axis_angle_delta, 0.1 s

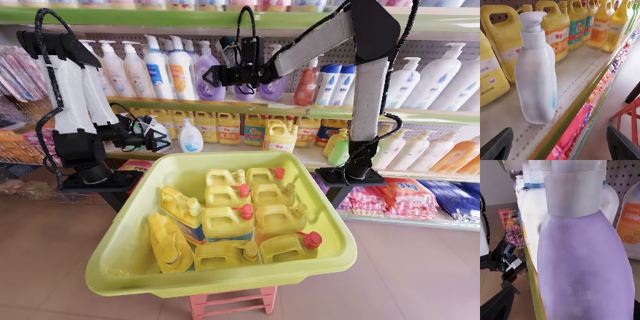R 328 75 425, 50 86 -10, 86 -51 -4, 94. L 299 338 147, 49 -82 -29, -86 -51 2, 94. Camera -326 -5 495, 79 -5 -61, -5 -100 2

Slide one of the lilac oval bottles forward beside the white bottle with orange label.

right position: 1.7 -1.6 -1.7; rotation: -0.69 -0.03 -0.72 6.4
left position: 0.0 0.0 0.0; rotation: 0.16 -0.98 -0.09 0.1; gripper: 9.4
